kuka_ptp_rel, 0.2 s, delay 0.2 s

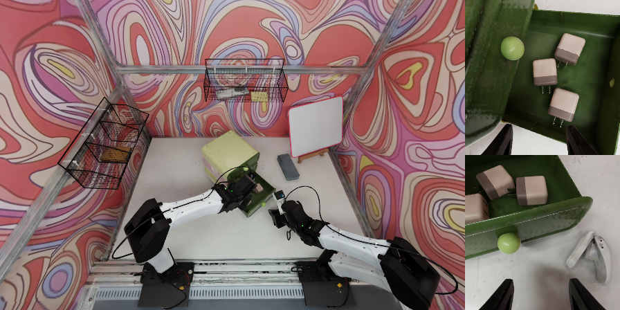R joints 40 63 16 2 14 11, 239 -147 52, 69 29 -67, 40 -92 1, 51. L joints -53 93 65 -30 -20 -9, 283 16 117, 57 -19 -80, -56 -80 -21, 50. Camera -129 53 883, 64 0 -77, -1 -100 0

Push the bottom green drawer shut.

R: PTP_REL {A1 -3.13, A2 4.72, A3 0.06, A4 6.92, A5 -5.87, A6 -5.22}
R: GRIP(49.6)
L: PTP_REL {A1 1.61, A2 -8.86, A3 -6.72, A4 1.18, A5 0.94, A6 -0.80}
L: GRIP(50.3)
